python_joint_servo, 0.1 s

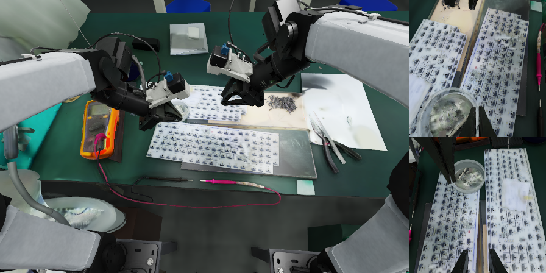R joints 15 109 87 -52 -41 -66, 366 -16 145, 2 69 -72, 100 -5 -1, 23. L joints -2 97 65 -48 43 74, 325 105 114, 11 -69 -71, -98 -18 2, 5. Camera 56 3 530, 46 6 -89, 6 -100 -4
right.servo_j([0.270, 1.902, 1.517, -0.911, -0.720, -1.147])
right.gripper.move(0.023)
left.servo_j([-0.028, 1.697, 1.139, -0.831, 0.759, 1.284])
left.gripper.move(0.005)

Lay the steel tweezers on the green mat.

right.servo_j([0.205, 1.808, 1.369, -0.877, -0.722, -1.160])
left.servo_j([0.075, 1.636, 1.094, -0.815, 0.741, 1.222])
left.gripper.move(0.000)
